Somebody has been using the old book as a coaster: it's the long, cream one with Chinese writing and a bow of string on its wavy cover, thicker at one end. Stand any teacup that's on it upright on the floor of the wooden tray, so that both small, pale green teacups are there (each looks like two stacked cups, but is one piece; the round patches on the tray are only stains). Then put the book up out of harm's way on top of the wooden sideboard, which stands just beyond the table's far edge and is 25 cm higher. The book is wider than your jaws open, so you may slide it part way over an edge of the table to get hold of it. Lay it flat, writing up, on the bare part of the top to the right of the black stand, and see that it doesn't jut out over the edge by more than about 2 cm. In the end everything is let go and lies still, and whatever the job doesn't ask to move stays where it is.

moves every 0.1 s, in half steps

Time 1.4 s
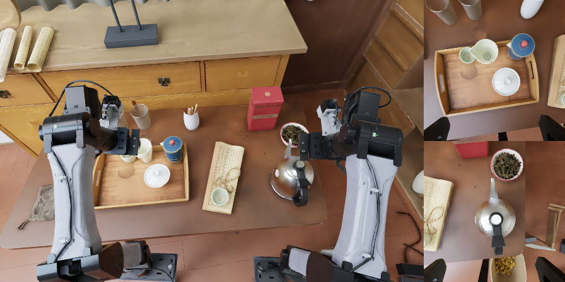C557 R573643339501588547600500499092 L439644343504589546600498495092

L523516491500510500500
L548532481502520500500
L565540475504526500500
L572530472510530499500
L571522476514528500500
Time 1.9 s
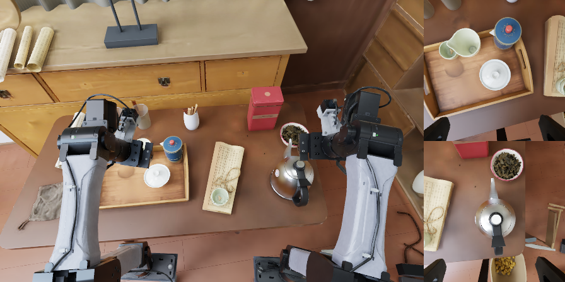C557 R573643339501588547600500499092 L449653338510590542598497482092

L569524480514528500500
L572528482512528499500
L570530482512526497500
L566530483512524497500
L566530483512524497500
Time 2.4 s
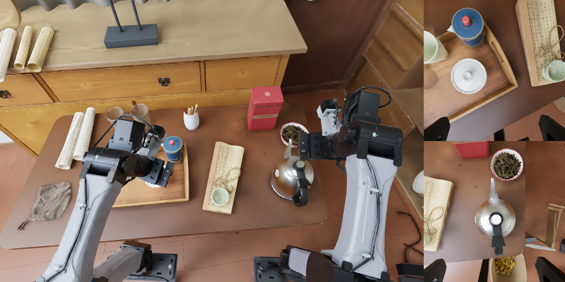C557 R573643339501588547600500499092 L463663332520590540592497461092

L566528483514524498500
L566528485512522497500
L566528483512522497500
L568528485513522495500
L566528485513522495500
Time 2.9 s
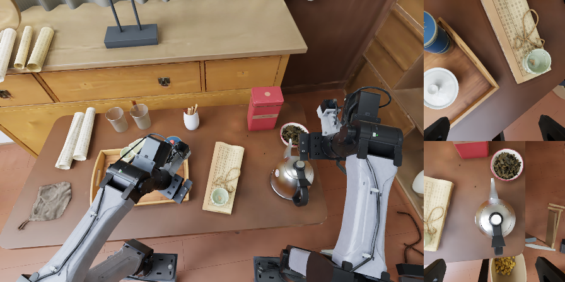C557 R573643339501588547600500499092 L477672326527589536582498443092

L566532487513524493500
L565534491515524494500
L563532493515524494500
L563536497515522492500
L560538503513518491500
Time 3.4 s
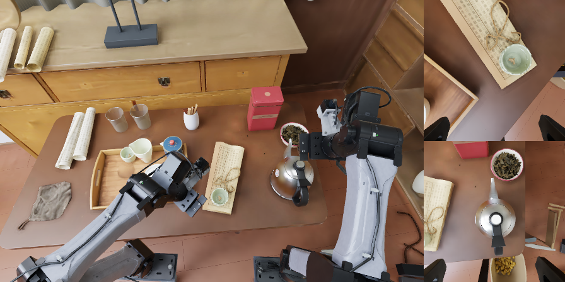C557 R573643339501588547600500499092 L488683322535588533570499429092

L558542504513516491500
L545526509511510491500
L539522512509508491492
L533520514509508491492
L533524510507508493500
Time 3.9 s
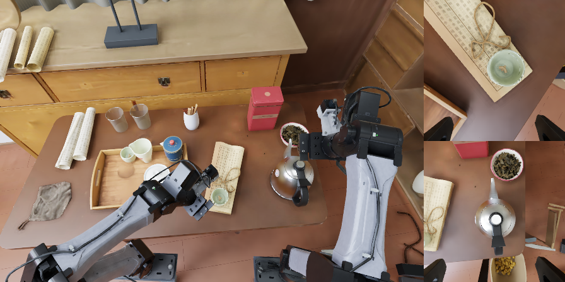C557 R573643339501588547600500499092 L494690322539586533565499424085

L530524505507510495500
L528516505507510495500
L526512505507508495500
L524510505507510495500
L522512502504510496500
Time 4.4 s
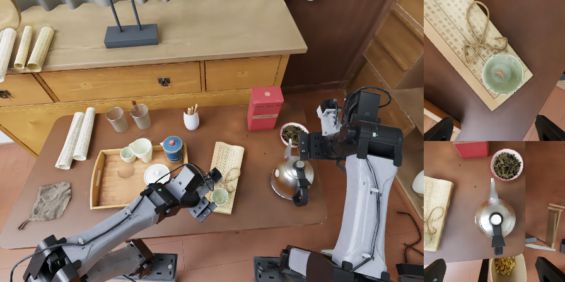C557 R573643339501588547600500499092 L497695322541585533563500422085

L522512500504510496500
L520510500504510496500
L518506498504510496500
L514502498504508496500
L514500498502508496500
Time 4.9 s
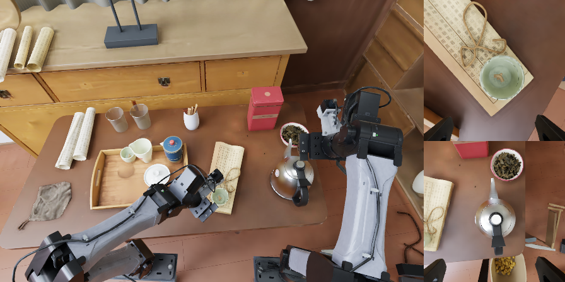C557 R573643339501588547600500499092 L498696323542585533562500421085

L512500497502508496500
L510500497502508498500
L511500495502508498500
L509500495500506498500
L506500497
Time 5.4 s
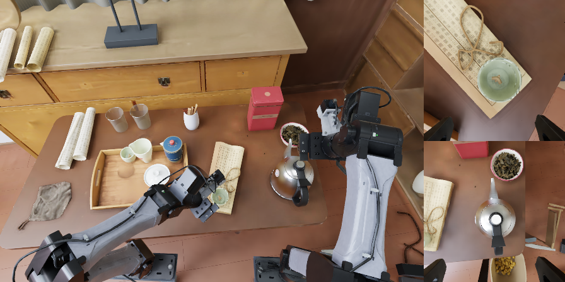C557 R573643339501588547600500499092 L499696323543584533560501420085

L504500498
hold
hold
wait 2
L515524508
L530548517
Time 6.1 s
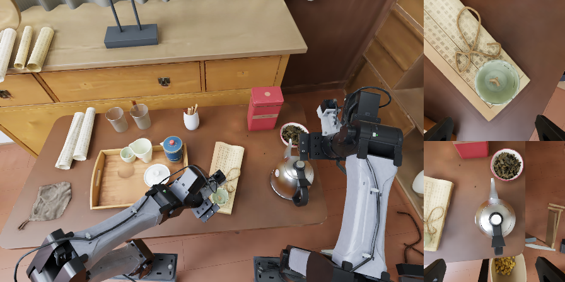C557 R573643339501588547600500499092 L501698323544584531558500419085

L528544515
L534544524
L543538533507494493500
L535532530507494495500
L527530527505492494500
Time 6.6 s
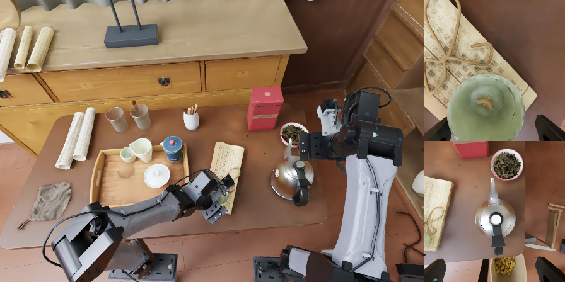C557 R573643339501588547600500499092 L507710324543586528556499417085

L525518529507492495500
L519512526507492495495
L510506517504492496495
L504496515504492496492
L499496510502492498492
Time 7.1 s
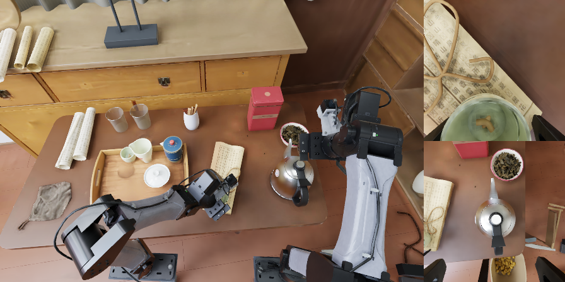C557 R573643339501588547600500499092 L510712327545584530556499417076

L497500508502492500492
L495500508500492500492
L495500506500492500492
L496500504500494502492
L498502502500496502492
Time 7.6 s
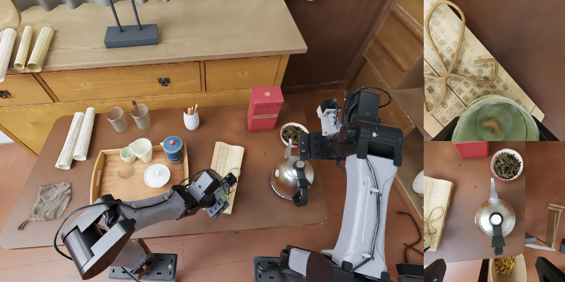C557 R573643339501588547600500499092 L510712328545584531558499419065

L498500502500498502492
L498500502500500502495
L498500502500500502495
L496480500500500502506
L494458497
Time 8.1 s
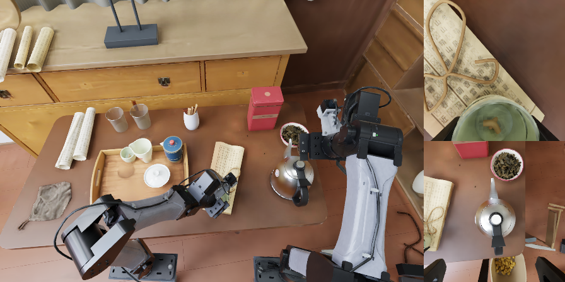C557 R573643339501588547600500499092 L510712327544584531559499419064

L484424498500496502500
L476390499500492500500
L473360505502488496500
L465354504502484498500
L464402500498486502500
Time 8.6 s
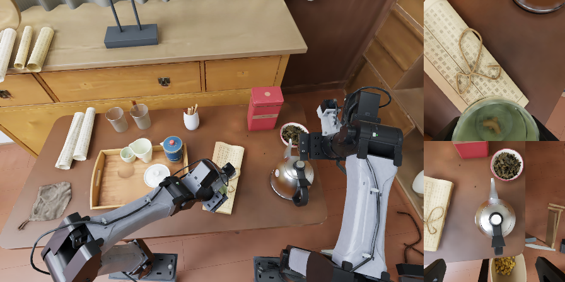C557 R573643339501588547600500499092 L507693328543583535562500422064

L468450494496490504500
L475484493493494505500
L482486496496496502500
L490480503
L495476508502496496500
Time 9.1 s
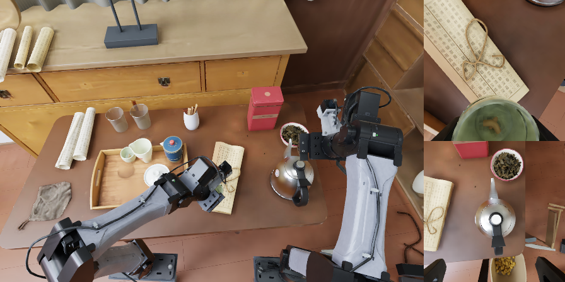C557 R573643339501588547600500499092 L504692326538587532564500424064

L499474508505498494500
L503474506505498494500
L504480504505500494500
L504490502
hold
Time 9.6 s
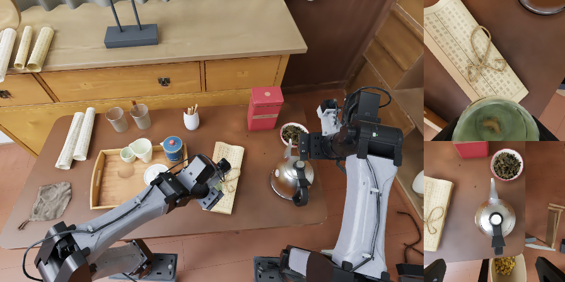C557 R573643339501588547600500499092 L504688327540585534565500424064

hold
hold
L472500503498490500500
L441496507498478502500
L415496509496470502500
L432504498496478504500
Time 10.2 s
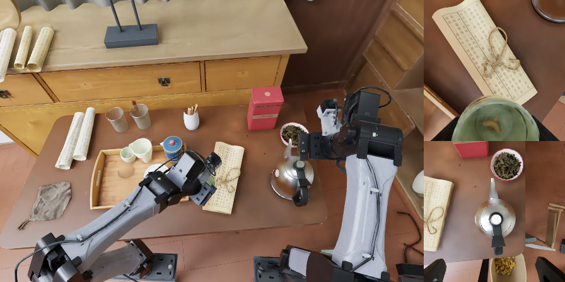C557 R573643339501588547600500499092 L496684330538583541573500432064

L428518492491478507500
L421530489489474509500
L402530493487468511500
L425526490489476509500
L427526490489478509500
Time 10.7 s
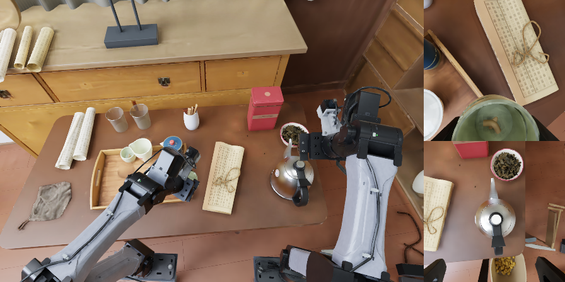C557 R573643339501588547600500499092 L483682332530584546584499446064

L422530491487476509500
L406530496487470509500
L433530490489480507500
L437532489489486507500
L430536492489486505500
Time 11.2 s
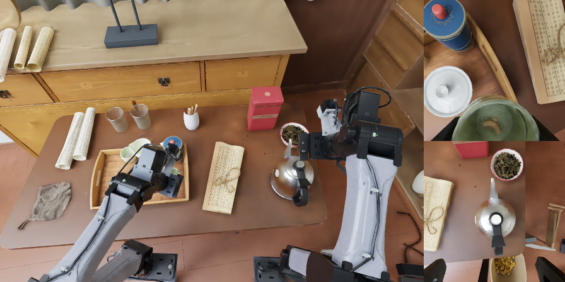C557 R573643339501588547600500499092 L468682334519585549593500465064

L414536498489480505500
L440534493490488503500
L448534494490494503500
L446536498490494501500
L427540504490486501500
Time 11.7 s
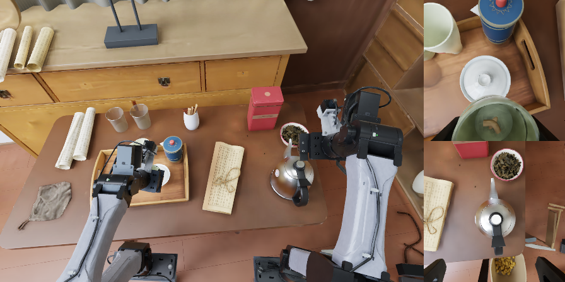C557 R573643339501588547600500499092 L451683337508586551598501483064

L449542502488492499500
L453542507490494499500
L448540514492494497500
L431540522494488497500
L451534521496492498500
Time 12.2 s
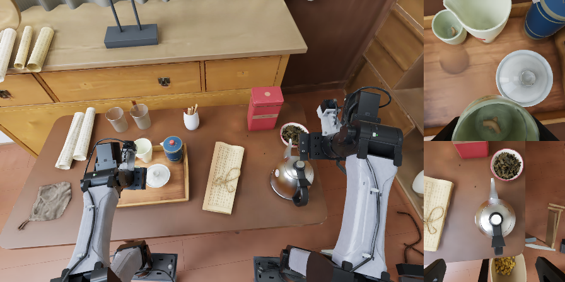C557 R573643339501588547600500499092 L436688338500589547600501498064

L457540525500494498500
L454544529502492498500
L442556530500488498500
L447576524500490498500
L461584522500494498500
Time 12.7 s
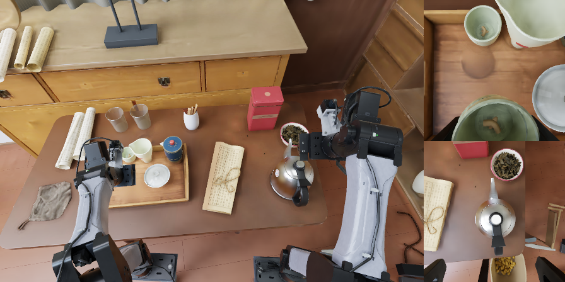C557 R573643339501588547600500499092 L424695342494589546599501511064

L474582519
L486560517502502498500
L490550515
L494548513504504498500
L497554508
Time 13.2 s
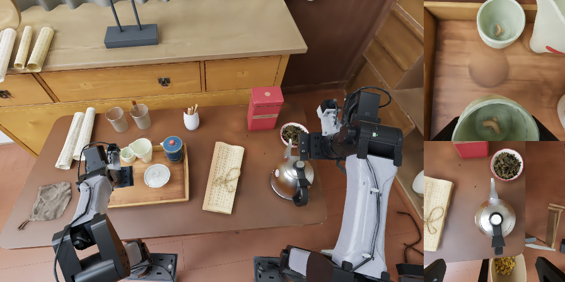C557 R573643339501588547600500499092 L420702345492588547599501515064

L500556502498504496500
L502548502
L504542502498504498500
L508542499498504496500
L511546495498506496500
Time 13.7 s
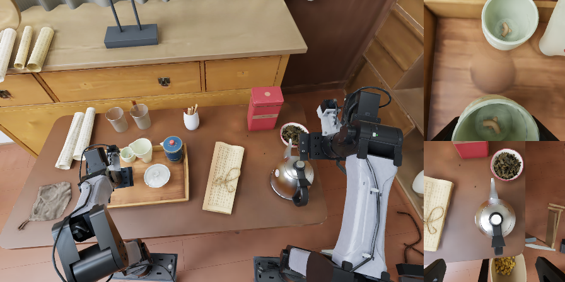C557 R573643339501588547600500499092 L418707346491587548599502516064

L511548493496506496500
L513546493496506496500
L513538493496506496518
L513532493496506496518
L513530491496506496511
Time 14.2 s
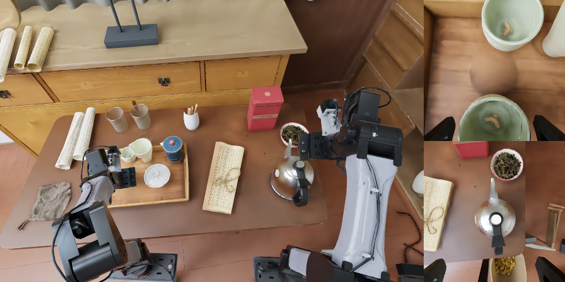C557 R573643339501588547600500499092 L418708347490587549599502516081

L515534488494506495500
L516534486492506495500
L516530486492504495500
L511518491494504495500
L506508497
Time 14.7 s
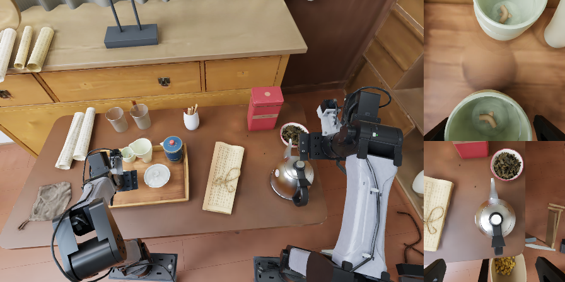C557 R573643339501588547600500499092 L419712345493588547599500515081

L504504498
hold
hold
hold
R480512520500488500493 L496490498500500500509
R462524538500476500493 L490478497500500500509
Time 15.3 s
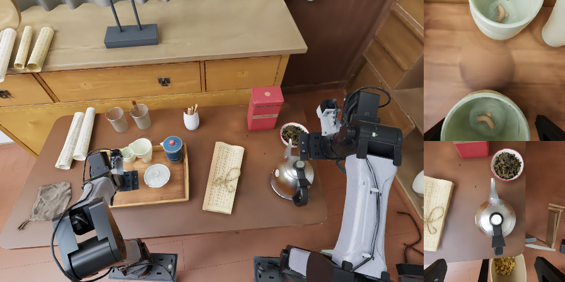C557 R572644339500588547600500501088 L419712345494588547599500514087

R448532553500468500487 L493450493502502502505
R445532558502464500491 L497420492504504504500
R456522551506470501495 L498406498505504507500
R458516548508472501491 L506394497509510511500
R457516545506472503491 L516400486508514515500
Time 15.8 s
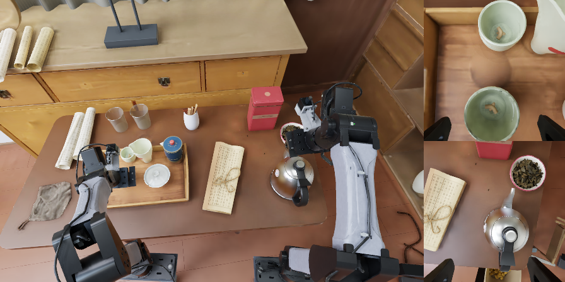C557 R564650347492589545598499518073 L419701345492586550599503511090

R452520547506470503495 L525400477506518517500
R462516536504476502500 L520422482504514515500
R457518540504472502492 L538432484506520519500
R450520547506468503492 L555446478508524521500
R453518545504470502495 L555450478508522521500
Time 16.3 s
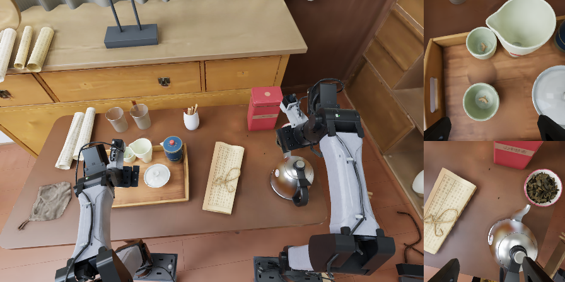C557 R557655354485589543595500533065 L427688343493581558599512496090

R450520547506468503491 L559466474510522521500
R450518547506468503491 L564488471506522521500
R450514547508468503494 L566498469504520521500
R448516549506468505491 L565490473508520521500
R446512550508466505491 L565486477512518521500
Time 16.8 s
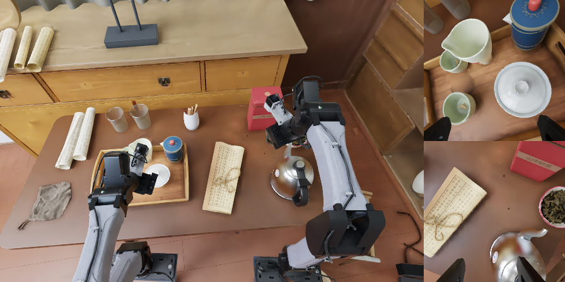C557 R550662361478590538588501548051 L443685340498576565594523476090

R446504550509468505495 L561488479512514519500
R444502552511466505491 L559490476514512520500
R444502552511466505492 L557488478516510520500
R446502550509466505495 L551488479516508518500
R446508550509466505491 L548486481518508518500
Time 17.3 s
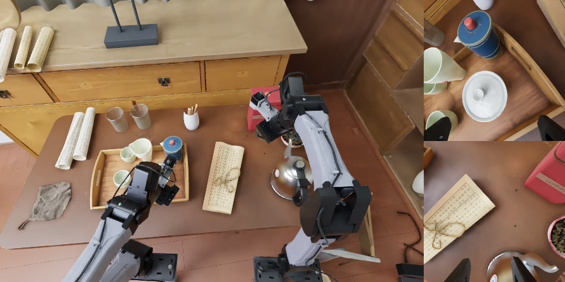C557 R543667369471590534578502562041 L461685335505572569583536457090

R444512550509464505491 L549484479520508518500
R447512544509466505495 L542484483522506517500
R447514544508466505492 L542482481525504515500
R447516542508464505492 L541484478528500515500
R449516541507466507495 L544482481529500511500
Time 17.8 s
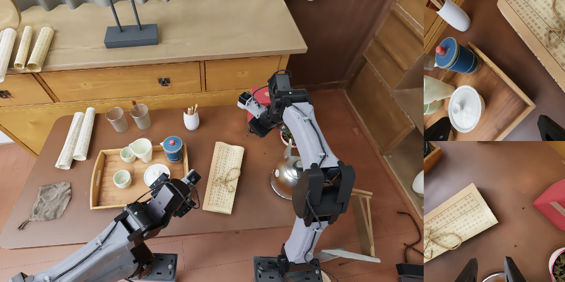C557 R536673376466590528566502575029 L476686328511567574568549445090

R451524539507466507493 L543484479531500512496
R452526537507468507493 L543486479531498512500
R452526537507468509500 L545488475531500512500
R450528537507466509493 L545488473533502510500
R450532537507466509493 L544486469535502508500
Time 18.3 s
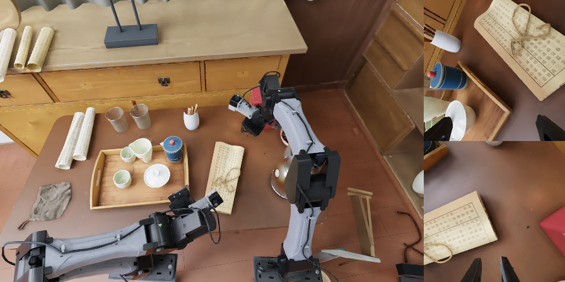C557 R530681382460589523553502585019 L489689320515560579552563442087

R452530535507468509500 L539484472534502506500
R452536533507466509493 L536488466536504506495
R450540535505466509493 L534490462536508506495
R454534529505468509500 L530484465534506504500
R452538529505468509500 L521490460534504506500
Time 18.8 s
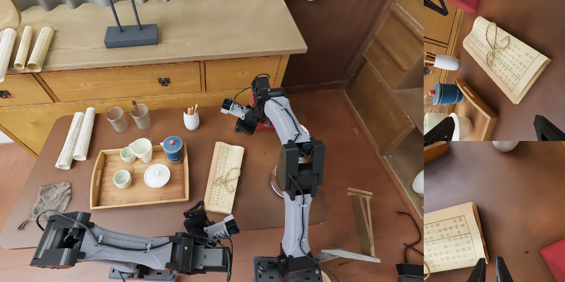C557 R525691389456588517539502592012 L499694309520552583536576445082

R453542525503466508500 L515492453535502510500
R457534523503470508500 L515486457533502508500
R454544519501468508488 L507486456534502506500
R452550515497464508488 L497488453536502506500
R457540509497468508500 L494484461534504506500
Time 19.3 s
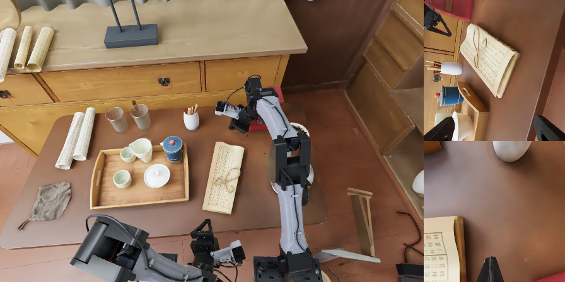C557 R519700398452587514523497597000 L502702297519544588522585453082

R469528492493476507500 L493488459533506508495
R479512475489486507500 L491490455535510510495
R482496478491490507500 L495494451535512514500
R484496482493492507500 L493504451534514516500
R484498482491494505500 L491508457528512515500
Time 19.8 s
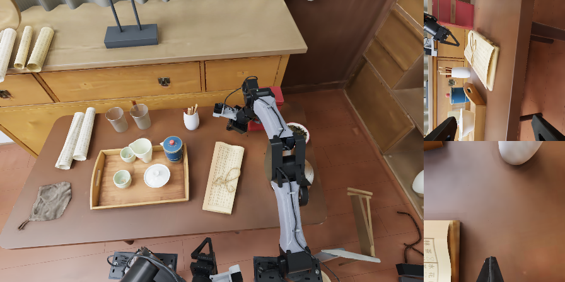C557 R518702398451586511518497598000 L501709286522533592510593465078

R484500482491494505500 L490512461526510517500
R486502484491494505500 L493496475521506512500
R489506487494496503500 L494494483519506510495
R495508489 L493492487519506512495
R499504494 L493496487521508514500
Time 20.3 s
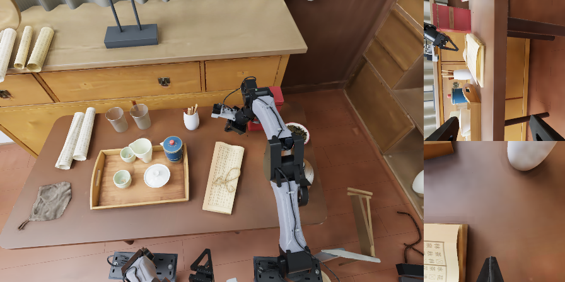C557 R516702396449585507515501599000 L499716280524529593503595470073

R500504498 L495496487521508514500
R502504498 L497490490519508512500
R502504498 L499488490517508510500
R502504498 L499486492517508510500
R502504498 L501488492517508510500
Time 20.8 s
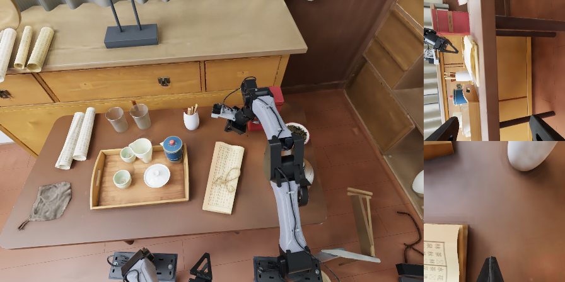C557 R516702396449585507515501599000 L498719279525526593498596473073

R502504498 L501490492517508510500
L501486492515506508500
L503482494513506506500
L504476496512506503500
L504476498512506503500
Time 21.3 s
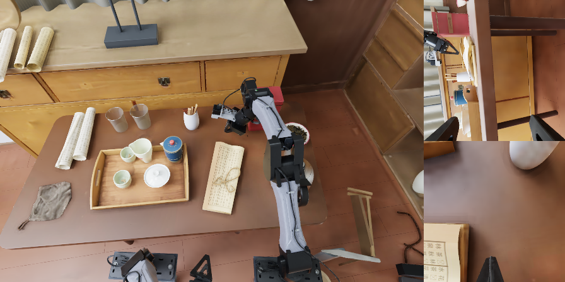C557 R516702395449586506515502599000 L498721278525526593495597475073

L504476498514506504500
L504476498514506504500
L502476498513504506500
L502474502513504508500
L502474504511504507500
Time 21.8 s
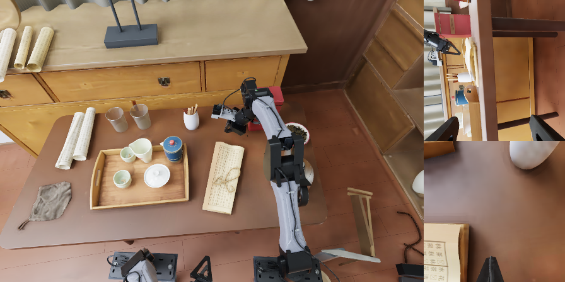C557 R516703395449586506515502599000 L498720277526524594496597476073

L500480504511504507500
L500486504508502505500
L500492502
hold
hold
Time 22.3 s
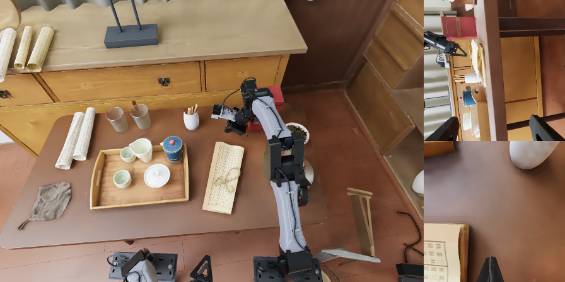C557 R516703395449586506515502599000 L498718278527520594493598481073

hold
hold
R500528496
R499556490
R499556492
R494528501512500501500
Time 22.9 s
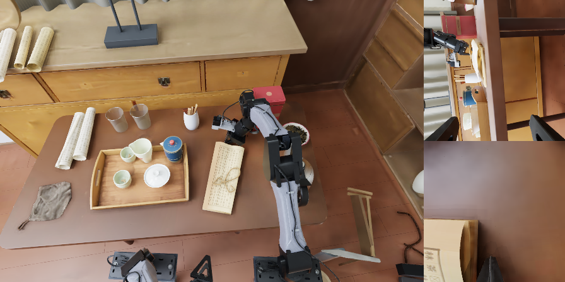C557 R516716390450587499515510598000 L498718278527520594493598481073

R491510509520500504500
R489494495520500504500
R486486482518502502500
R482486466512500501500
R479486455508498499500
